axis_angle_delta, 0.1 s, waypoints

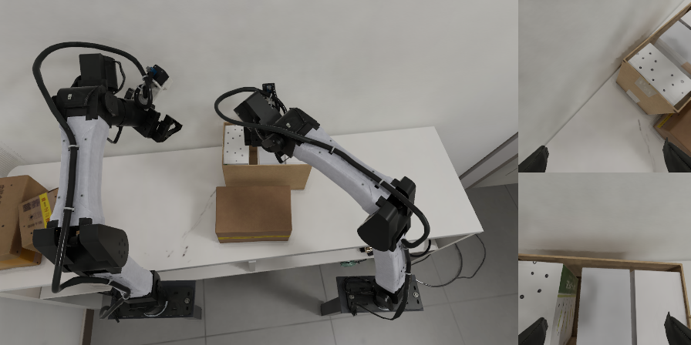R 403 -8 246, 68 -4 -74, 3 -100 8, 90. L 396 258 309, 49 -44 -75, -66 -75 1, 91. Camera -83 45 920, 46 -3 -89, -3 -100 2

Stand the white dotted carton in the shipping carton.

right position: -0.5 -2.3 6.5; rotation: 0.27 -0.95 -0.12 7.1; gripper: 9.2
left position: 0.0 0.0 0.0; rotation: 0.86 -0.44 -0.25 0.2; gripper: 9.2
